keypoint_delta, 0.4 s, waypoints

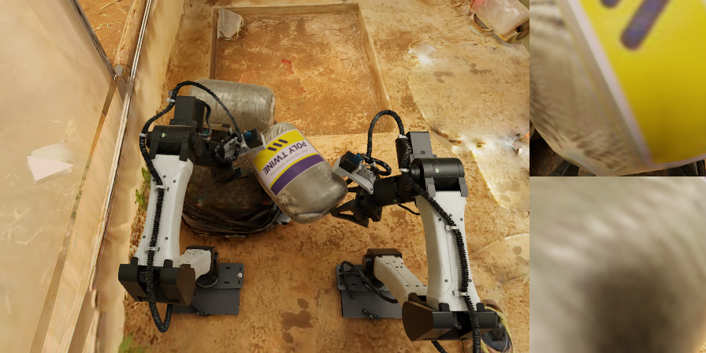R 155 674 306, -75 65 13, 34 21 92, 71. L -56 665 403, 65 72 24, 19 15 -97, 63. Camera 957, -2 88 48, 100 2 0

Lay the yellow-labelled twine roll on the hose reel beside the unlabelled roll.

R480497546495469468449457471 L477501428515483534485494516
